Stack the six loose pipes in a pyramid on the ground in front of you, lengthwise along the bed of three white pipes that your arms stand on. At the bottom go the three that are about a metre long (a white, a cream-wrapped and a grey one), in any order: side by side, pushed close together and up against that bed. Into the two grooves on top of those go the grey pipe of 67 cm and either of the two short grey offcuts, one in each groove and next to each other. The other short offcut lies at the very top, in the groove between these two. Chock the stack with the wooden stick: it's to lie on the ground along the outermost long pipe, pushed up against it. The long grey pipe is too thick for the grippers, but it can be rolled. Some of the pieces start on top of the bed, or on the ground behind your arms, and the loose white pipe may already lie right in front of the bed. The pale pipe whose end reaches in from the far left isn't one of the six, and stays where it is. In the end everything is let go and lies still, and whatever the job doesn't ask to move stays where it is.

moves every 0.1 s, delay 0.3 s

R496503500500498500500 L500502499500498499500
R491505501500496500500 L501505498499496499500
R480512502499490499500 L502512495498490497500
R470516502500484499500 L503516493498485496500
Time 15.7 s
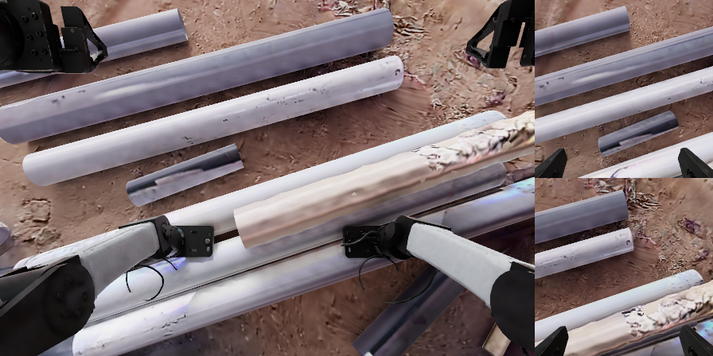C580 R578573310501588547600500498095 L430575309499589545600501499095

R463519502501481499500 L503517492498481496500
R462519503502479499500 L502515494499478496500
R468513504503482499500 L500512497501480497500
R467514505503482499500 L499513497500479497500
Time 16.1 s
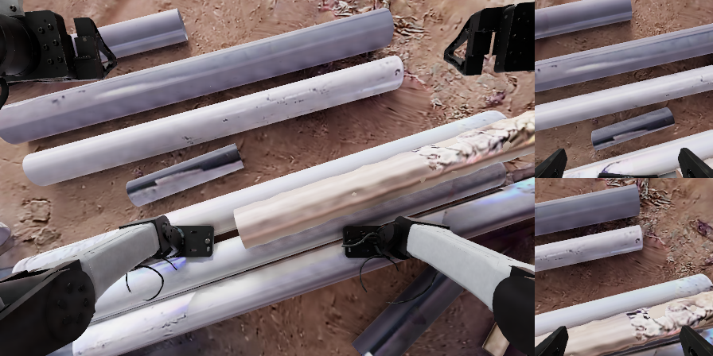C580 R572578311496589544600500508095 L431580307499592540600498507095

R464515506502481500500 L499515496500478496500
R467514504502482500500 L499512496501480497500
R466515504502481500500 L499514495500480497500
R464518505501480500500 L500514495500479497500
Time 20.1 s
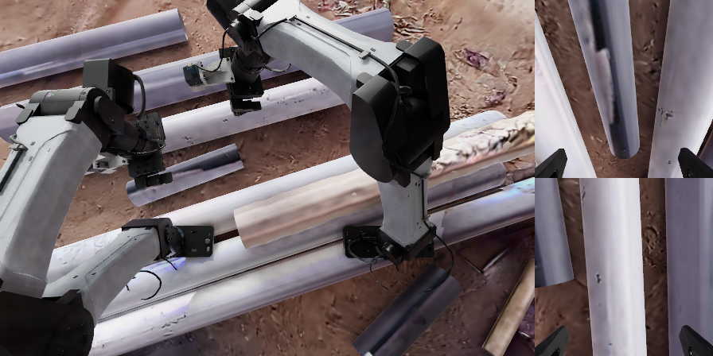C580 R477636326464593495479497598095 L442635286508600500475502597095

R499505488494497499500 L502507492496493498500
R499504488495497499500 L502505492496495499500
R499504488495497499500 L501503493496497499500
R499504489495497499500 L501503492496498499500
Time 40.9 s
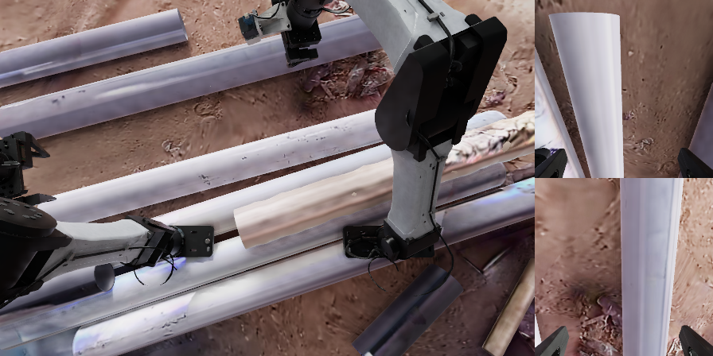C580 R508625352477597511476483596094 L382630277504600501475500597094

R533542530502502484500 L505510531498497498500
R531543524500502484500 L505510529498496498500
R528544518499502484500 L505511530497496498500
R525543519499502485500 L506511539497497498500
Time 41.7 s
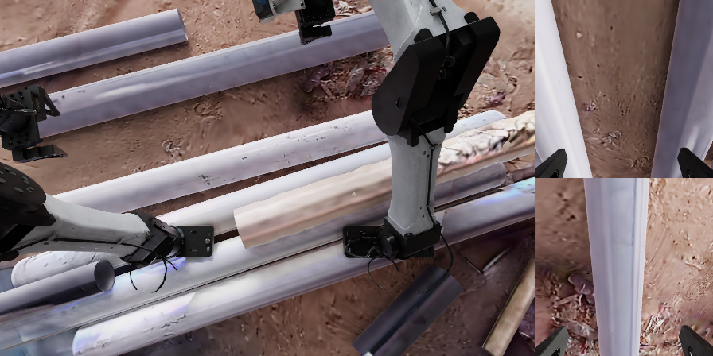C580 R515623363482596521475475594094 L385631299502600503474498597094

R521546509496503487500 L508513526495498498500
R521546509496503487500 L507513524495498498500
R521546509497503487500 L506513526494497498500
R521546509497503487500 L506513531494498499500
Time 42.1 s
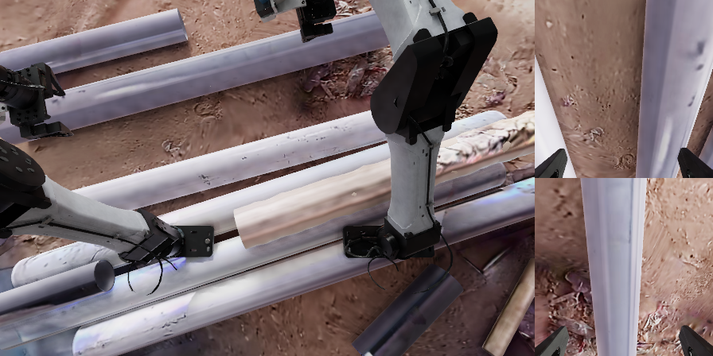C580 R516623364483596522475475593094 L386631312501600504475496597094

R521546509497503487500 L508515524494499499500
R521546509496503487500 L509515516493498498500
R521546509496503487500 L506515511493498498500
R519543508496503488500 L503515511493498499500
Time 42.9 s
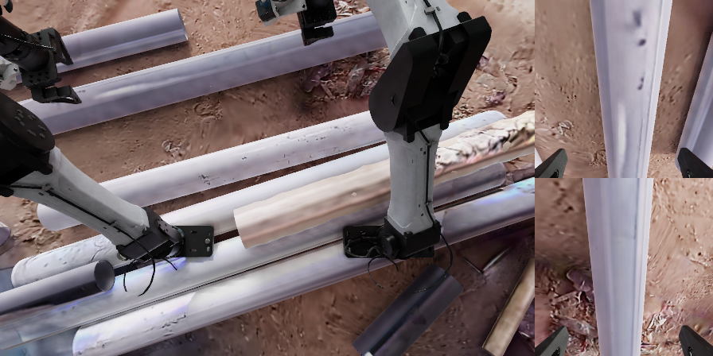C580 R517626365485597520475477594094 L388631330501600505474495596094

R516533507498502490500 L505516502493499499500
R515533507498502490500 L505516503494499499500
R515533507498502490500 L504516503494500499500
R515533506498502490500 L503517500494500499500
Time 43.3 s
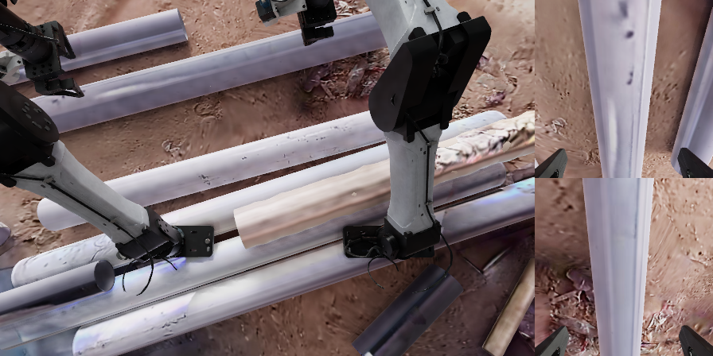C580 R517626365486597520475477594094 L389631334501600505473496596094

R515533506498502490500 L502517497493499499500
R515533506498502490500 L503517495493499498500
R515533506498502490500 L503516495493500498500
R515533506498502490500 L503516495494500499500
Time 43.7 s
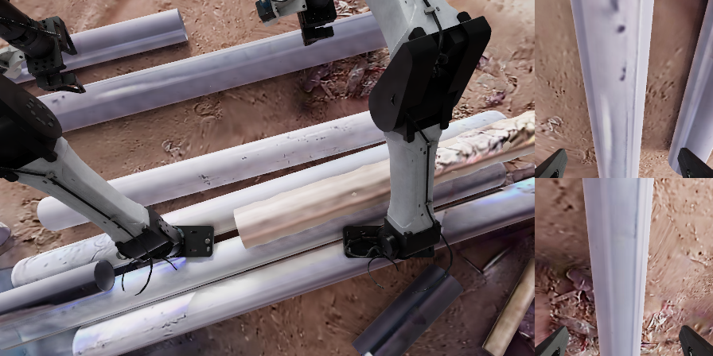C580 R517626365486597520475477594094 L390630336501600505473496596094

R514530506498502491500 L503517495494500499500
R512523504498501492500 L503517495494500499500
R509511503500501495500 L504517494494500498500
R506501503501500497500 L504517494493500498500
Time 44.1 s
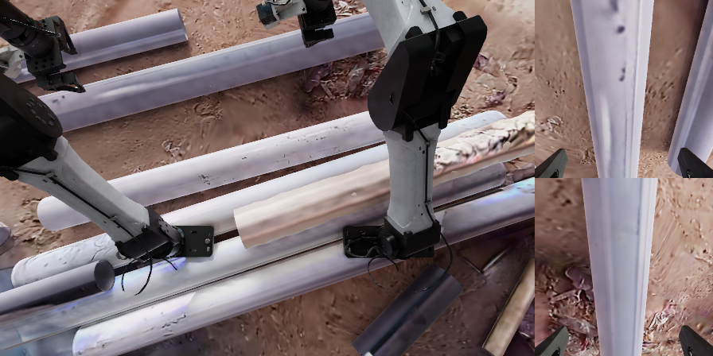C580 R518629365488597520475478594094 L390631336501600504473496596094

R504499503 L504517494493500498500
R504498502 L504517494494500499500
R503497502 L503517495494500499500
R503497502 L503517495494500499500
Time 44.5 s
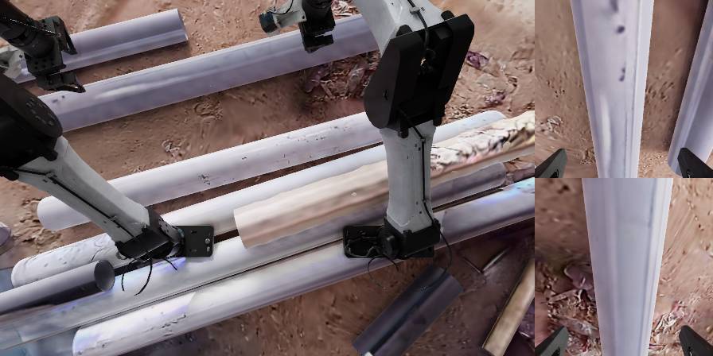C580 R520635366493598517475481595094 L390631336501600504473496596094

R503498502 L504517494494500499500
R503498502 L504517494494500498500
R503497502 L504517494494500498500
R503497502 L504517494494500499500
R503498502 L504517494494500499500
R504498502 L504517494494500499500
R503503504 L504525494494500498500
R502508505 L503534495494500498500
R502518507 L502546496494500499500
R502528508 L501554498495500499500
R502537509 L501556499496500500500
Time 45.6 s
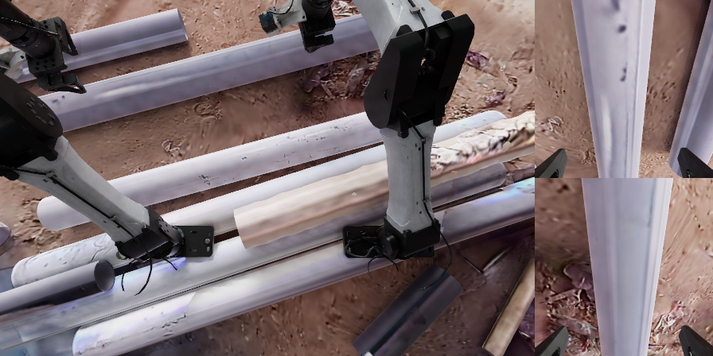C580 R520635366493598518474481595094 L390632336501600503473497596094

R501540510 L500553501
R501535510 L499545502
R501529510 L499540502
R501522509 L499535500
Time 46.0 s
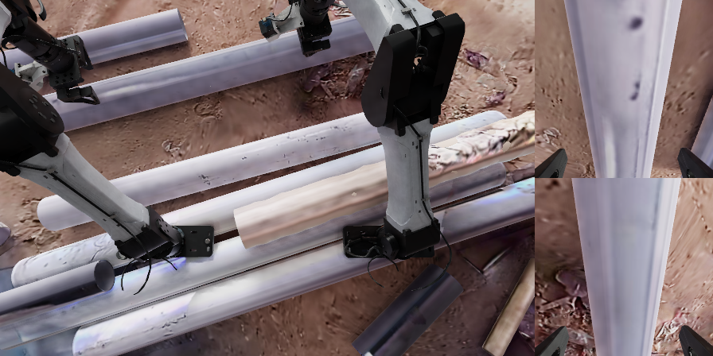C580 R520643368493598517474481595094 L391644335503600500473501596094

R501519508 L500533498
R502519507 L501532497
R502520506 L502531496
R503521505 L501534498
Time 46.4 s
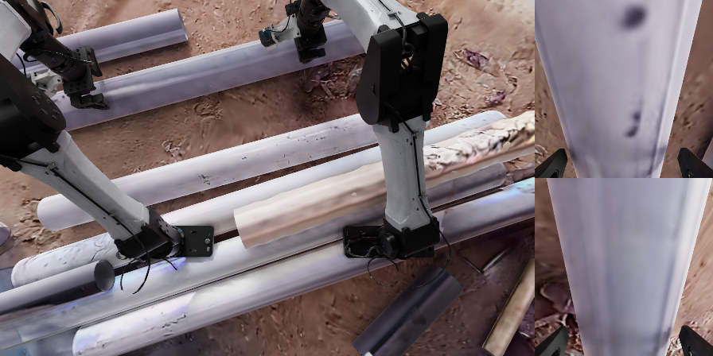C580 R519651369493598518474481595094 L390653336502600501473500596094

R503522504 L501537499
R503520504 L500535501
R503522505 L501534501
R503522505 L501534501
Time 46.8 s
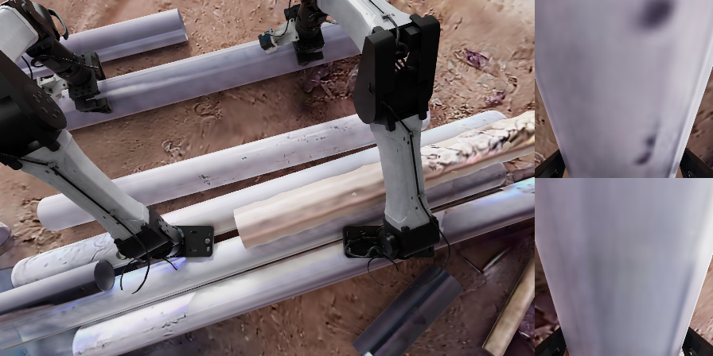C580 R519655370493598518474481595094 L390656335502600499473501596095

R503522505 L501534501
R503522505500501498479 L501534501499500500479
R503522505500501498479 L501534501499500500479
R503522505500501498480 L501534501499500500480
R503522505 L501534501
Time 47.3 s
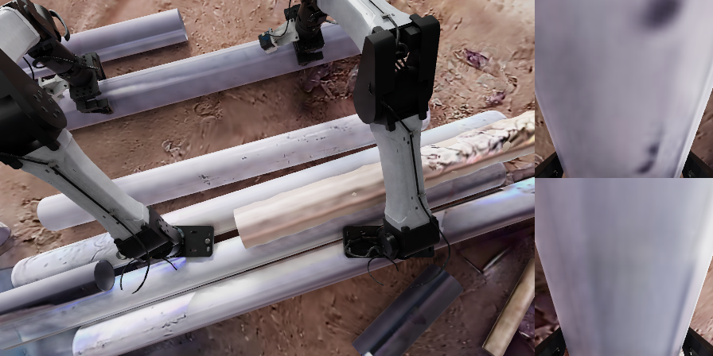C580 R519655370493598518474481595094 L390657335502600499473501596095

R503522505 L501534501
R503522505 L501534501
R503522505 L501534501
R503516504 L501526500
R503510503 L501519500
R504498501 L501503499
R505486499 L502488497
R507479493 L504478492
R509471488 L506469487
R516472474 L512469474
R520473464 L519471462
R518474472503500498490 L516474469
R516476476505500498490 L514479474504500500490
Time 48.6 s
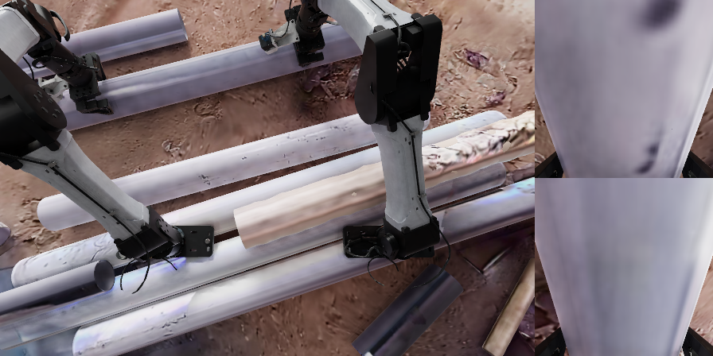C580 R520655368493598517475482595094 L391656333502600498473502596095

R515478478507500499490 L513483477506500501490
R513478482506500499490 L511486481507500500490
R516479477505500499490 L514486475505500500490
R516480476506500499490 L514487475506500500490
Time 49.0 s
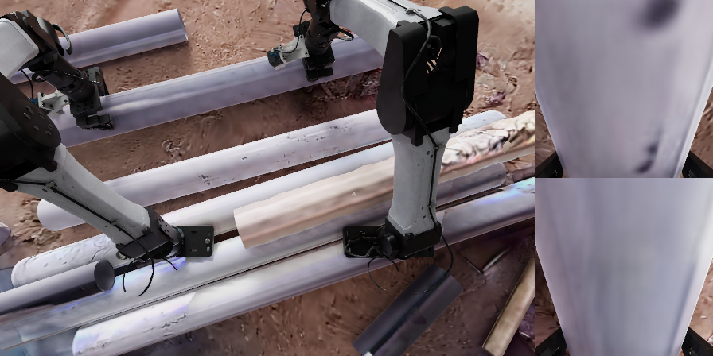C580 R525654356493599514475485596093 L396653320501600493473507596095

R515479480506500499490 L512487481506500500490
R517480476505500499490 L513488476505500500490
R516481477506500499490 L514490475506500500490
R515481480506500499490 L512491479506500500490
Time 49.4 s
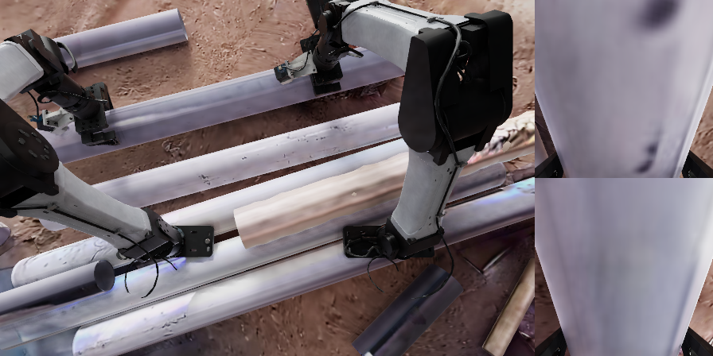C580 R529653346494599514474485595093 L401652310501600493473507596095

R516480478504500498490 L513490477505500500490
R516481479504500499490 L513491478505500499490
R514479482502500498490 L512490480503500499490
R512477486499500497490 L509489484500500498490
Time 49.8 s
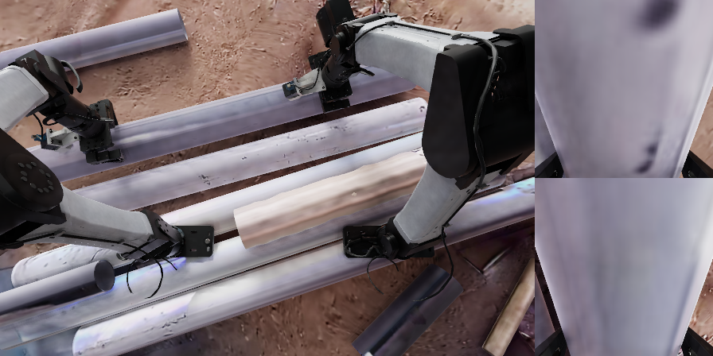C580 R533653336494599514474485595093 L405651299501600493473507596095

R509477492498499497490 L506489489498500497490
R508477491496499496490 L506489486496499497490
R509475489494499495490 L508488483495499496490
R510474487493498495490 L510486479493498495490
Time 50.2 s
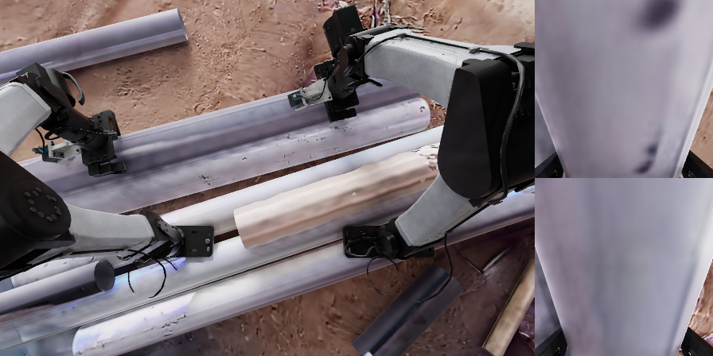C580 R536652329494599513474486596093 L408650293501600492472508596095

R511475485492498495490 L511487477491498495490
R511476484491498495490 L511487476490498494490
R512476482490498494490 L512487473489498494490
R512477480489498494490 L513486471488498494490
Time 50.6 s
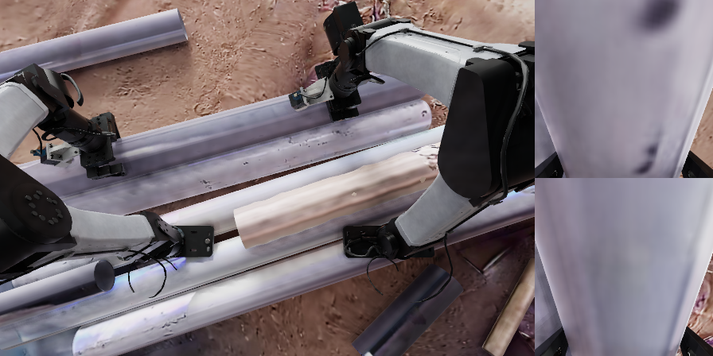C580 R536650328495600508473491596092 L408648290502599489472511595095

R513480478489498494490 L513487469487498494490
R513481476488498494490 L514487467486498494490
R512484478489498494490 L512488470487498495490
R512485479489498494490 L512489471487499495490
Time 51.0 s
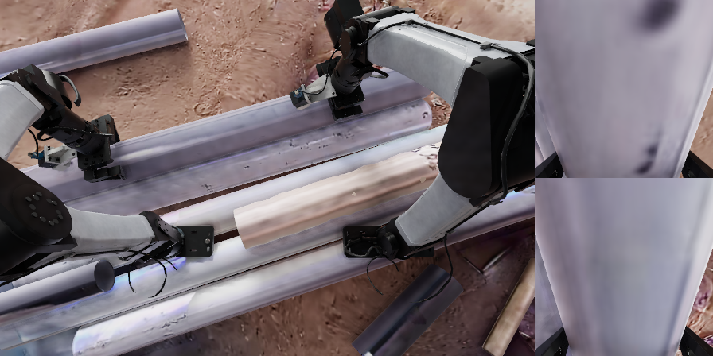C580 R537646326497600503472496596091 L409646288505599485471516594095

R509489486490499495490 L509492480488499495490
R506492495491499495490 L506494490489499496490
R503495505492499495490 L501497501491499496490
R500496513494500496490 L498500512493500496490
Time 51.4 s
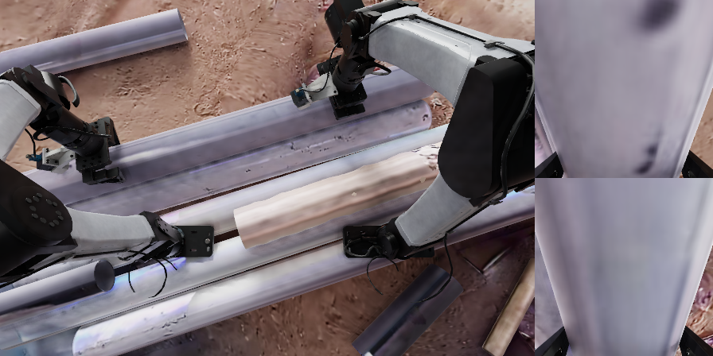C580 R538644325498600500471500596091 L410645285507598482471519594095

R500498515497500496490 L497504514495500497490
R501500513498500497490 L499507513497500497490
R504503506499500496490 L502511505497500497490
R506506502499500496490 L504513500498500497490
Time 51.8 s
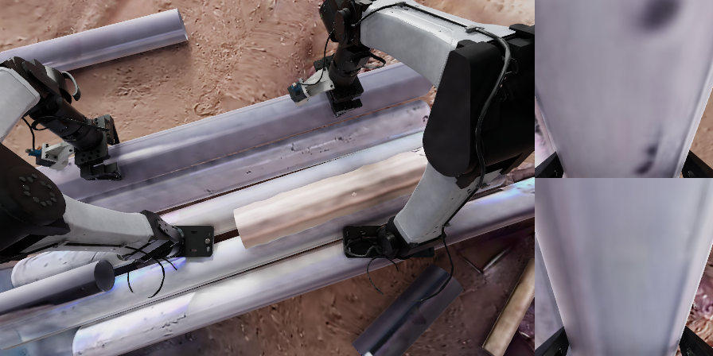C580 R536646328499600494471506595091 L409646288508597476470526592095

R506505500500499497490 L504513498
R507506499500499497490 L505513496
R508507495499500497490 L506514493498500497490
R508508494499499496490 L507515492497500497490
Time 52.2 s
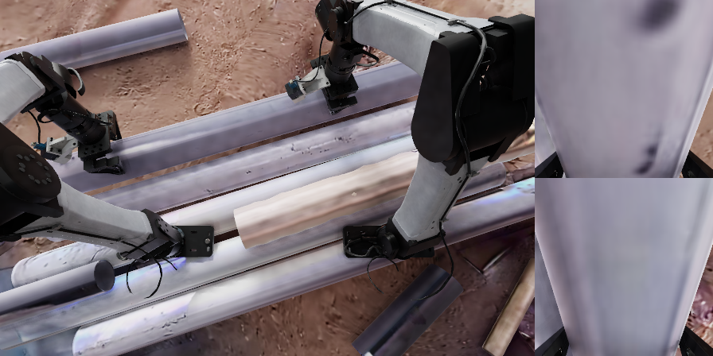C580 R535650330500600492471507595091 L408649291508596474471527592095

R508507494499499497490 L507514491498500498490
R508508493499499497490 L506513491498500498490
R508508492500499498490 L506509489499500499490
R507508491501500498490 L505506490500500499490
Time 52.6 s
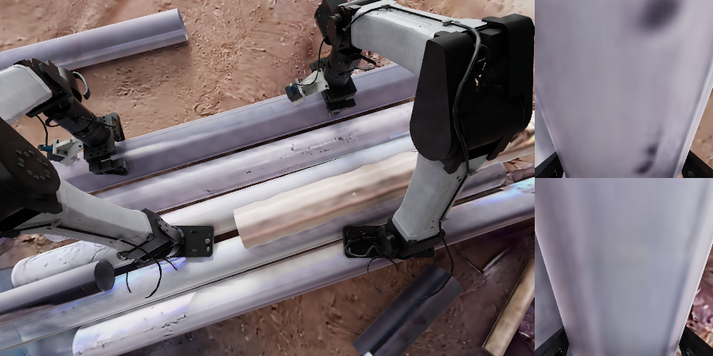C580 R536653331500600494471506596091 L408653291508597476471526592095

R508507490504500499490 L506502489502500500490
R508507489506500500490 L507502487504500501490
R509507488507500500490 L507502486506500501490
R509507487507500500490 L507502485506500502490
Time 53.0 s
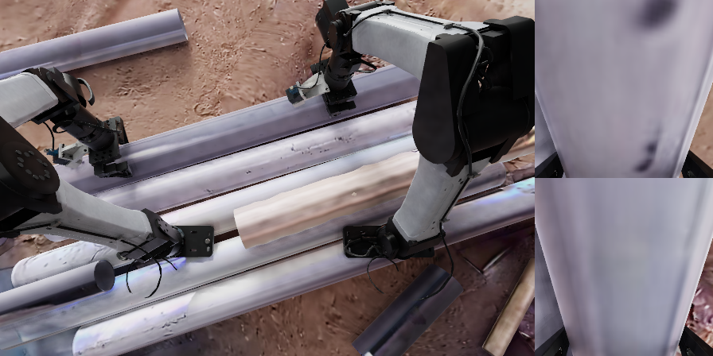C580 R536654330499600497471503596090 L409656290508597478471523593095

R509507487507500500490 L507502485506500501490
R509507487507500500490 L507502484506500501490
R509506487507500500490 L507502484506499501490
R509506487507500500490 L508501483506499501490
